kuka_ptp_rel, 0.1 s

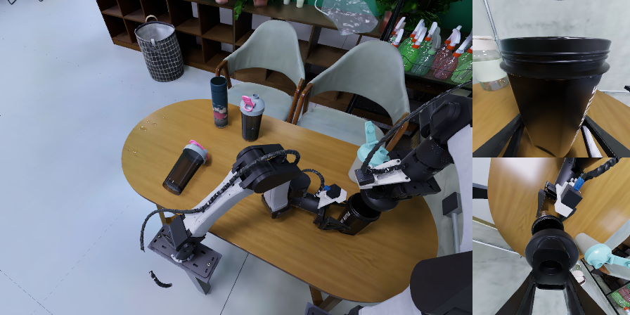R joints 7 96 104 -91 0 -113, 307 -198 244, 12 2 -99, 86 50 11, 41. L joints -38 139 55 84 48 0, 306 -165 55, 6 -100 -1, -100 -6 1, 77. Camera -119 3 714, 56 28 -78, 46 -89 0

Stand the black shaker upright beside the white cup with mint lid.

R: PTP_REL {A1 0.03, A2 -0.06, A3 0.04, A4 -0.16, A5 0.16, A6 -0.21}
R: GRIP(0.0)
L: PTP_REL {A1 0.00, A2 0.05, A3 0.06, A4 0.04, A5 0.02, A6 0.00}
L: GRIP(48.0)
